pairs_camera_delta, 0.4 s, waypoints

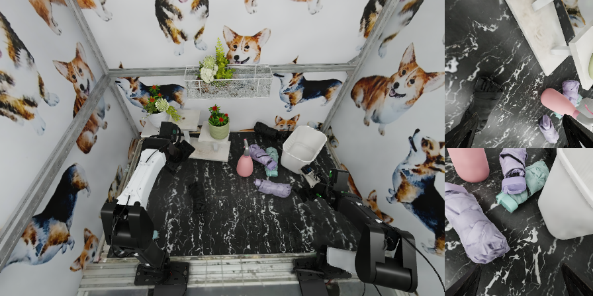R 364 163 903, -35 -8 93, 80 -54 25, 91. L -164 51 854, 19 22 96, 63 -78 6, 91. Camera 901, -2 -64 -76

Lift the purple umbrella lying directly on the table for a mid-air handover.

R: position x=-17 y=+7 z=-6 rotation rx=-5.6 ry=-7.7 rz=-14.1 | L: position x=+33 y=+0 z=-29 rotation rx=-13.1 ry=+7.2 rz=-10.7
